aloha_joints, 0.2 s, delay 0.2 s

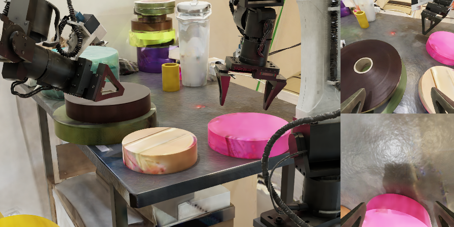R joints -19 97 73 -63 -10 3, 305 -427 53, 11 13 -99, -37 -91 -17, 93. L joints -46 121 93 -2 24 13, 363 -130 121, 24 -85 -46, -96 -29 2, 94. Camera -459 160 350, 84 -44 -32, -48 -88 -3
[-0.807, 2.119, 1.623, -0.038, 0.421, 0.218, 1.00, -0.333, 1.692, 1.273, -1.095, -0.167, 0.059, 0.99]

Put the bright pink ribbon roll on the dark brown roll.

[-0.962, 2.086, 1.558, 0.050, 0.139, 0.064, 1.00, -0.388, 1.692, 1.304, -1.101, -0.307, -0.219, 1.00]
